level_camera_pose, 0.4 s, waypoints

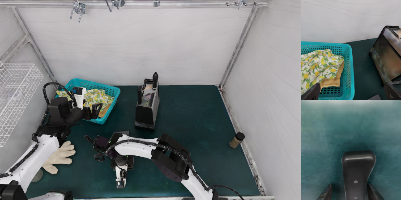R -118 863 297, 6 100 -4, -100 6 0, 51. L -272 631 518, 35 35 87, 94 -11 -33, 92. Camera 878, 0 76 65, 100 -1 0
R471716324506600496400506500051 L432658379535535587594489467092

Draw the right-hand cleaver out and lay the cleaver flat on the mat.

R469707324503600496400503499051 L432658379535535587594489467093
